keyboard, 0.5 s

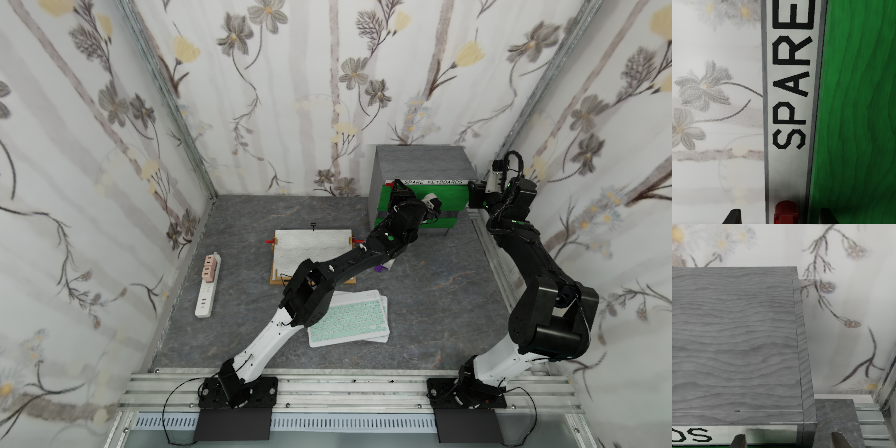R 448 577 628, -3 25 97, 100 0 3, 37. L 198 582 616, 0 0 100, 1 100 0, 35. Camera 878, 1 78 63, 100 -2 0

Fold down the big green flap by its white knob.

R> x10 L> d1 f1
